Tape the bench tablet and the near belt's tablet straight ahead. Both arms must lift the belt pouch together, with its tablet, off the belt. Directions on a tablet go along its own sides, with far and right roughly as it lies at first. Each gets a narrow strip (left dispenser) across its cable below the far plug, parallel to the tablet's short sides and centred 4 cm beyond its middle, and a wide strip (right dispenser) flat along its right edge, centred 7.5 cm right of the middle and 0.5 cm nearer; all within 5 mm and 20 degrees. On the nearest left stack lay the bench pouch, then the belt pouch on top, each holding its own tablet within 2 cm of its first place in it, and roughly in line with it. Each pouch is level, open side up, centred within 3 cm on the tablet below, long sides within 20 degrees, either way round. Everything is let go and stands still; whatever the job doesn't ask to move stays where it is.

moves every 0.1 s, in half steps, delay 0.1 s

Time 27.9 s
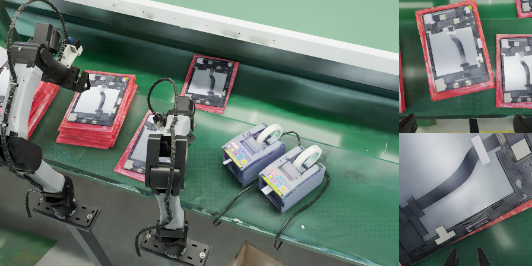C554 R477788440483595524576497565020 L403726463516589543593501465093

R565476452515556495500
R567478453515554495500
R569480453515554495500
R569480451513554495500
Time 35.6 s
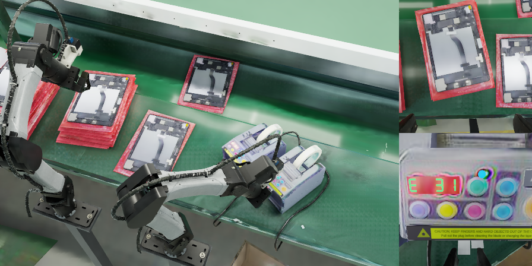C554 R545777394542585531560500420020 L403726463516589543593501465093

R498506502
R498506502
R498506502
R498506502
R498506502
R496506499
R496506499
R496506499
R496506499
R496506501
R496506499
R496506499
R496506499
R496506499
R496506499
R496506499
R496506499
R496506499
R496506499
R496506501500500502495
R496506499500500502495
R496506501500498502495
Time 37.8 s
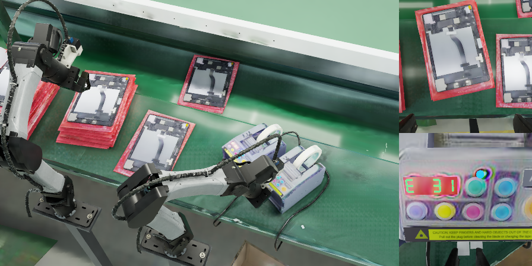C554 R545777394542585530559499420017 L403726463516589543593501465093

R495506503502498502495
R495506503502498502495
R495506503502498502495
R496506501502498502495
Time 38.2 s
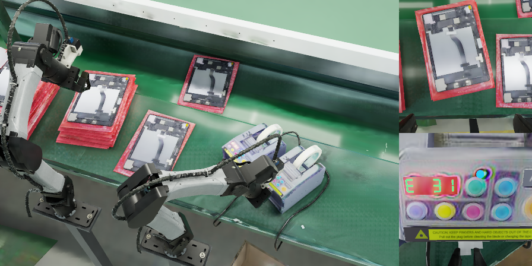C554 R545777394542585531560499420013 L403726463516589543593501465093

R496506501500500502495
R498506502500500502495
R498506500500500502495
R498506500500500502495
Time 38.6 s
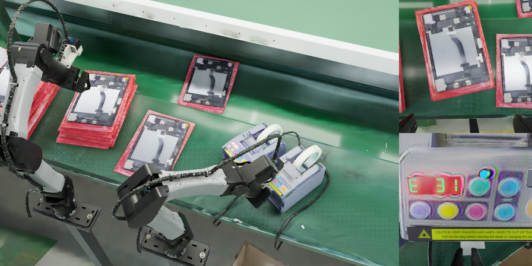C554 R545777395542585531560500420010 L403726463516589543593501465093

R498506500500500502495
R487512493496500507508
R476518489494500511500
R472518486493500513500
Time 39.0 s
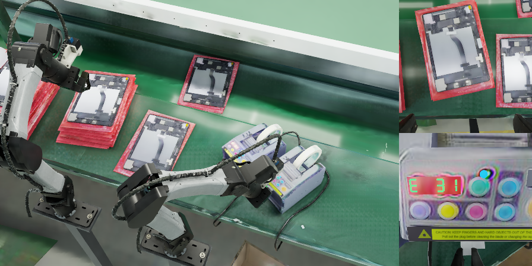C554 R545777395542585531560500420010 L403726463516589543593501465093

R466520485493500515500
R465518482492500517500
R461518480490500516500
R457516479490500516500
R454514476490500516500
R450514473490502518500
R445514470488502520500
R445514470488502520500
R445514470488502520500
R449514471488502518500
R460514475491502514500
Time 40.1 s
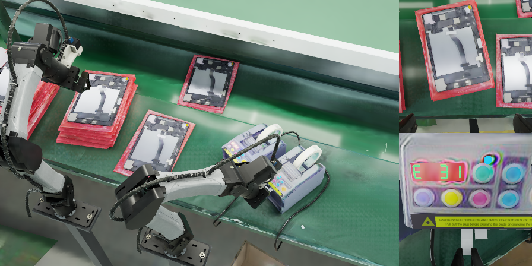C554 R542778393538587530560501420010 L403726463516589543593501465093

R479504485494502507500
R495492493
R501488496
R503486496
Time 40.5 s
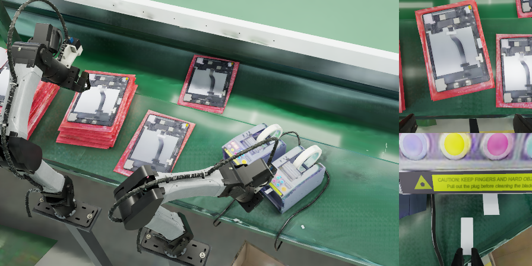C554 R537780391532591527560503420010 L403726463516589543593501465093

R503486496
R505488497
R505490497
R505490497
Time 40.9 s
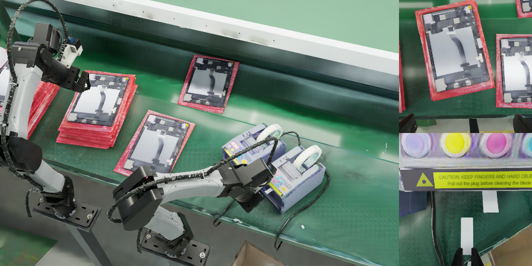C554 R537780391532591527560503420010 L403726463516589543593501465093

R504490499
R504490499
R505490497
R475490501498498498500
R444492503498494498500
R422492504498492498500
R415496507498494498500
R416500511498496498500
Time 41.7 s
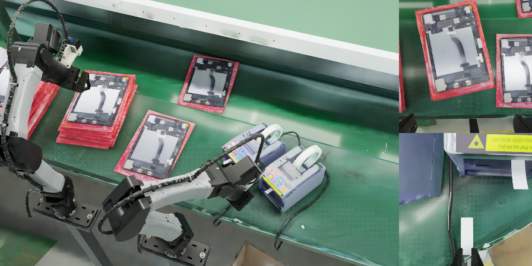C554 R528779393533590529564501424010 L403726463516589543593501465093

R433504508498500498500
R441502520503500496500
R448498532506500493500
R456496536508500493500
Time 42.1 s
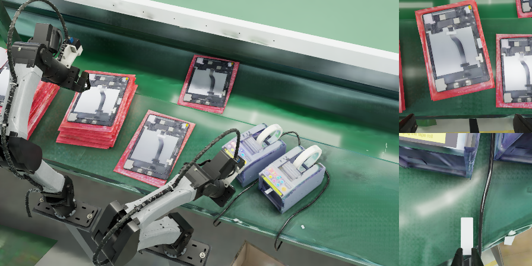C554 R515779397531589533571501429010 L403726463516589543593501465093

R462494545510500492500
R467492552510500492500
R466490566512496490500
R481488553512500492500
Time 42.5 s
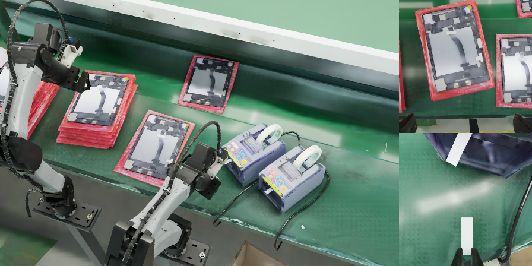C554 R505780405529587539578502437010 L403726463516589543593501465093

R483490554512500492500
R477490561514498493500
R462488574514490493500
R472486564513494495500
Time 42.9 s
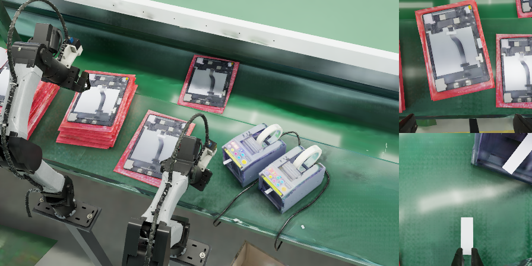C554 R498781412527587542583502444010 L403726463516589543593501465093

R476482566513494495500
R470476575516490493500
R459474589518486493500
R470472577518490493500
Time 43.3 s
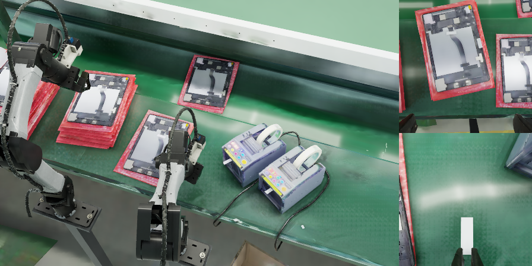C554 R490784420523588543588501452010 L403726463516589543593501465093

R473472580517492495500
R470472584517490495500
R462476594515484495500
R458480595517484495500
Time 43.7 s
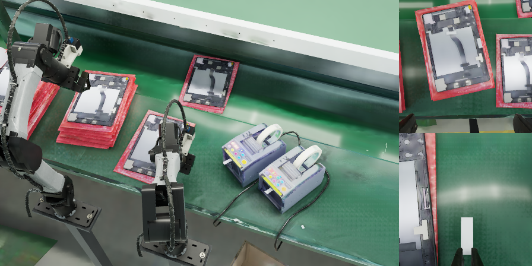C554 R483785428519587545592500460010 L403726463516589543593501465093

R465482591517488495500
R469482581517490495500
R480478565515492495500
R491484545511496496500
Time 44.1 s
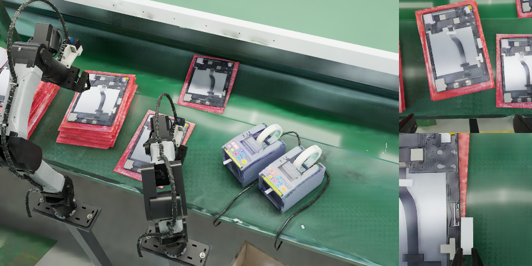C554 R477787438516586548595501467010 L403726463516589543593501465093

R497492532509498496500
R499500522505500497500
R498502520505498497500
R499504516
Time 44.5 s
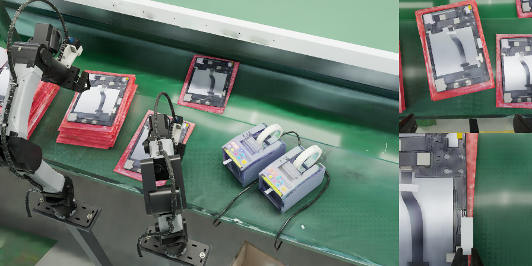C554 R476789440515586549595501468010 L403726463516589543593501465093

R498506512503500496500
R498510508
R499514506499500496500
R501508506
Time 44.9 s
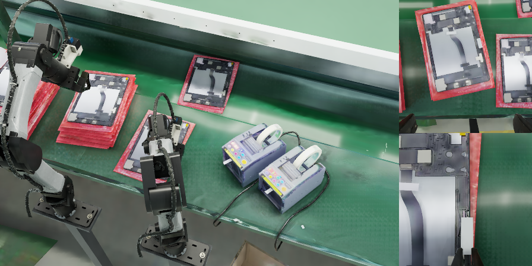C554 R475790440515586548595501469010 L403726463516589543593501465093

R502502509
R504498511
R504496511
R504496509
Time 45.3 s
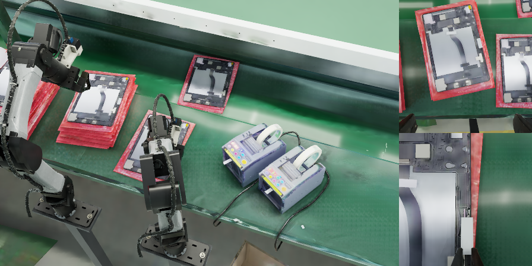C554 R475792440515587547595500470010 L403726463516589543593501465093

R504496509
R504496509
R504496509
R504496509
R504496509
R504496509
R503496507
R503496505
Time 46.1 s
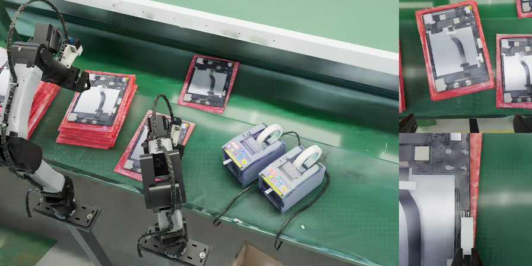C554 R475792440516586548595499469010 L403726463516589543593501465093

R501496504
R501496504
R501496504
R501496504
R501496504
R501496504
R499498504
R499498504
hold
R500496502
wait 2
R499504504
R499510506
R498514508
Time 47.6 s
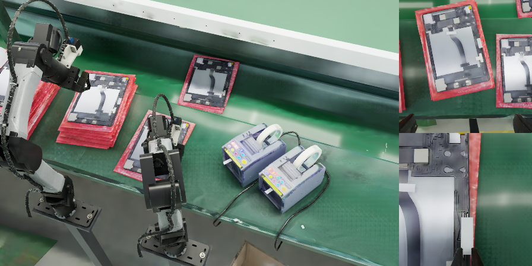C554 R475792441517586548595499469010 L403726463516589543593501465093

R499516506
R499518506
R499518506
R500516502
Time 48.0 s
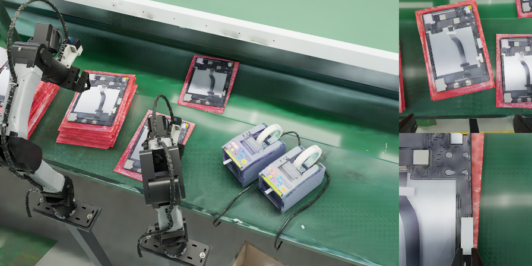C554 R475794443517586549595499469010 L403726463516589543593501465093

R500512498
R501508494
R502508492
R502510490
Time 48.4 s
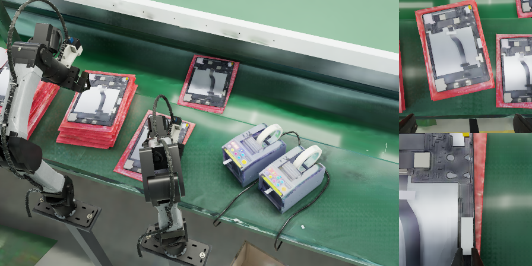C554 R475794444517585549595500469010 L403726463516589543593501465093

R502508490
R502508490
R502508492
R502508492
R502508492
R502508492
R502508492
R502508492
R501506494
R501502496
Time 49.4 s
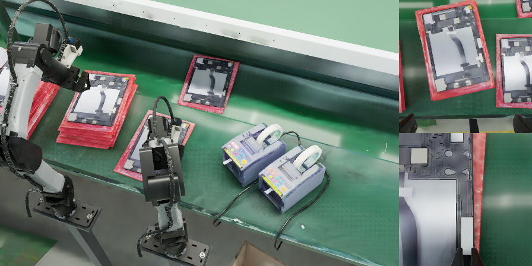C554 R475795443517586549595499469010 L403726463516589543593501465093

hold
hold
hold
R500500500500500500514
R500500500500500500510
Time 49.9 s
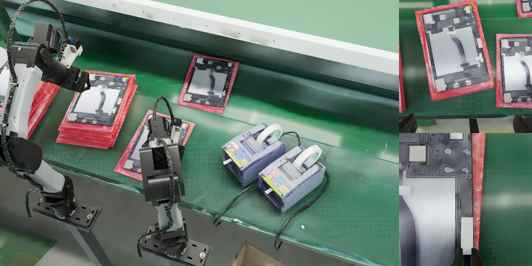C554 R475795443517586548595499469012 L403726463516589543593501465093

R500500500500500500505
hold
hold
hold
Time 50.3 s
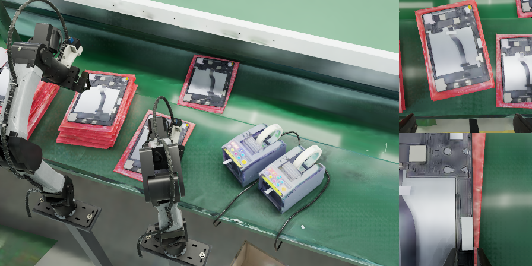C554 R475795442517586548595499469020 L403726463516589543593501465093

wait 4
R498486500500498502500 L529512527525488489500
R496472497499496504500 L560524553550474476500
R493462505511492508500 L583548544557472471500
R486450518521488515500 L584542538560472468500
R485454521529486518500 L582538538558472465500
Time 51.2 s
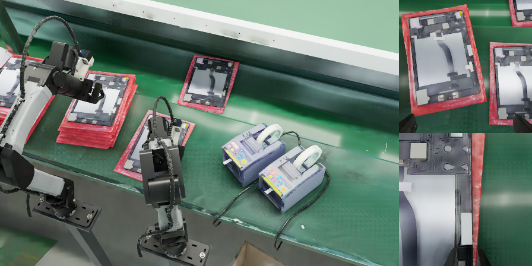C554 R475794442515586549595500470020 L413738462520582554595499468093

R489468514531486519500 L580542535556472465500
R488478508529484518506 L585542532555472462500
R488476510531482519506 L586538528555472460500
R487470516533482519506 L586528528556472455500
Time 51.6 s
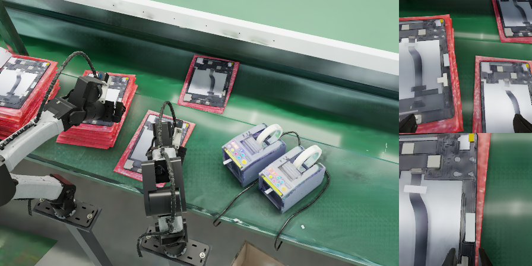C554 R475792441507581559596511475024 L428754461525568569596495471093

R487468516535482520500 L586520526557472451500
R485466515535482520500 L583532522553476452500
R487464514535482520500 L579546512546480455500
R489462514535482518505 L558556508536484467500
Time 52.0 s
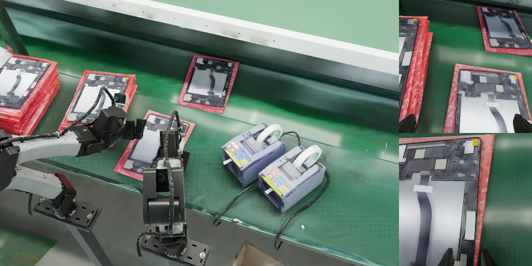C554 R475792440498574568596521480028 L442770459529551581596488473093

R489462514537482518505 L542558505526488475500
R492480507528488514500 L518556504515492487500
R496496499516492510500 L496566499504494499500
R495492503513494507500 L489536502502494498500
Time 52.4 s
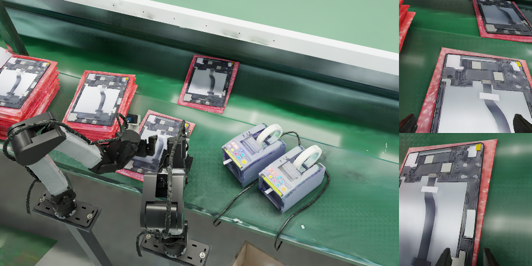C554 R476792439491566574594529485032 L448788456529547584596489473093

R496486507511494504500 L493510505505494497500
R494484511509494504500 L499490506506494493500
R494486511507494504500 L497490505505494495500
R494488509505494503500 L493494505505494497500
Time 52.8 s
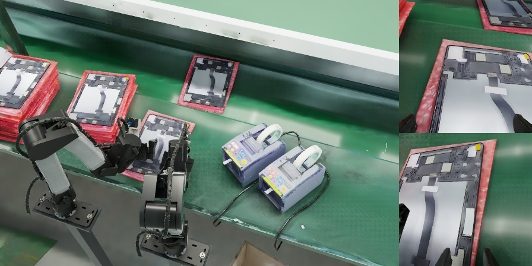C554 R476792438490564576594531486032 L448791456529547584596490473093

R494488507505494503500 L493494505505494497500
R494488507506494501500 L493496505505496497500
R494488507506494501500 L493498505
R494488507506494501500 L491500502
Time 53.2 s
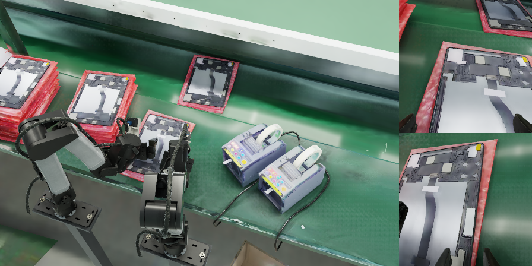C554 R476792438490564576594531486032 L448790457529545584596488473093

R494488507506494501500 L492502500
R494488507506494501500 L492504500
R494488507506494501500 L492504500
R494488507506496501500 L492504500
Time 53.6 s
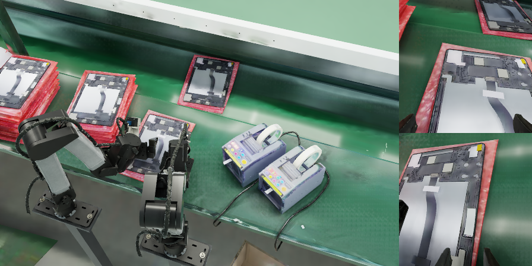C554 R476792438489564576594531487032 L448790457529545584596488473093

R497490505 L490504500
R497492505 L490504500
R499494504 L492504500
R499494504 L492504500
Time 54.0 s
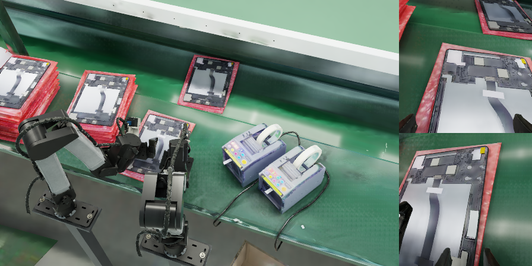C554 R475791439488563577594532489032 L448790457529545584596488473093

R500496502 L492504500
R500496502 L492504500
R500496502 L492504500
R500496502 L490504500
R500496502 L490504500
R500496502 L492504500
L494502501
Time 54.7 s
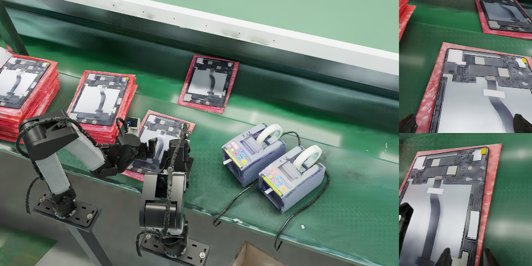C554 R475791439488563577594532489032 L448790457529545584596488473093

R500496502 L494502501
L493502503
R500496502 L491502502
R503504507 L487510503
R504512511 L485518505
R505518515 L480526506
R505522515 L480522508
